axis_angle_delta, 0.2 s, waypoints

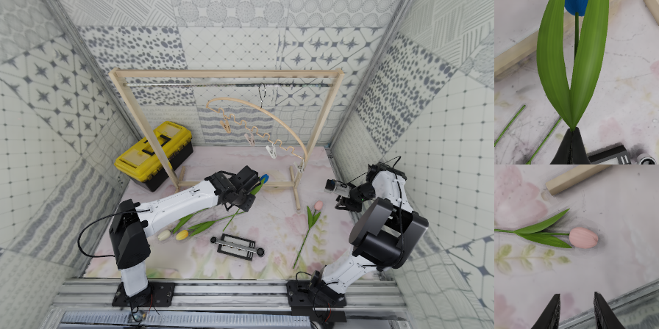R 299 -445 109, 14 27 -95, 90 -44 1, 34. L 302 -54 129, 33 -24 -92, -55 -84 2, 2. Camera -40 -58 794, 63 0 -78, 0 -100 0

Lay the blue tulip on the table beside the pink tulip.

right position: 0.0 0.0 0.1; rotation: -0.30 -0.03 -0.95 0.2; gripper: 3.4
left position: -5.0 -9.0 -6.0; rotation: -0.08 -0.26 0.96 20.1; gripper: 0.0
